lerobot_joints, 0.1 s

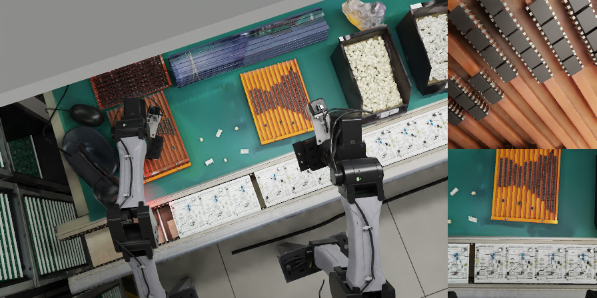R joints -13 77 98 -83 -5 -13, 280 -277 316, 46 -2 -89, 1 -100 2, 92. L joints -13 136 117 -70 2 19, 449 127 41, -1 -2 -100, -54 -84 2, 11. Camera 149 -5 1337, 18 -6 -98, -33 -94 0
{"right_j1.pos": -13.1, "right_j2.pos": 77.1, "right_j3.pos": 98.0, "right_j4.pos": -83.1, "right_j5.pos": -4.5, "right_j6.pos": -12.7, "right_grip.pos": 100, "left_j1.pos": -12.8, "left_j2.pos": 136.1, "left_j3.pos": 116.6, "left_j4.pos": -70.1, "left_j5.pos": 1.7, "left_j6.pos": 19.4, "left_grip.pos": 12}

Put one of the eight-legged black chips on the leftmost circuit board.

{"right_j1.pos": -13.1, "right_j2.pos": 77.1, "right_j3.pos": 98.0, "right_j4.pos": -83.1, "right_j5.pos": -4.5, "right_j6.pos": -12.7, "right_grip.pos": 100, "left_j1.pos": -12.8, "left_j2.pos": 136.4, "left_j3.pos": 116.9, "left_j4.pos": -70.2, "left_j5.pos": 0.7, "left_j6.pos": 19.4, "left_grip.pos": 2}
